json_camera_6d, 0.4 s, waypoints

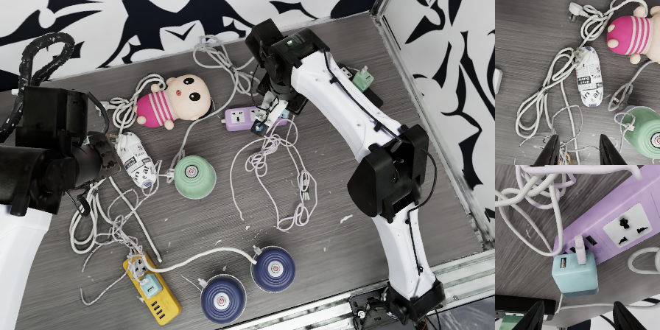R 89 -160 773, 12 6 99, -84 -53 13, 61. L -269 -8 576, -19 -7 98, 91 -39 15, 36. Camera 772, 1 -31 -95
{"right": {"position": [0.089, -0.160, 0.773], "rotation": [-0.528, 0.849, 0.014, -0.841, -0.525, 0.129], "gripper": 0.061}, "left": {"position": [-0.269, -0.008, 0.576], "rotation": [-0.370, -0.919, -0.137, 0.909, -0.389, 0.148], "gripper": 0.036}}

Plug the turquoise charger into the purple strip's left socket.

{"right": {"position": [0.089, -0.150, 0.804], "rotation": [-0.494, 0.869, 0.012, -0.857, -0.489, 0.164], "gripper": 0.060}, "left": {"position": [-0.269, -0.008, 0.576], "rotation": [-0.370, -0.919, -0.139, 0.909, -0.389, 0.148], "gripper": 0.036}}
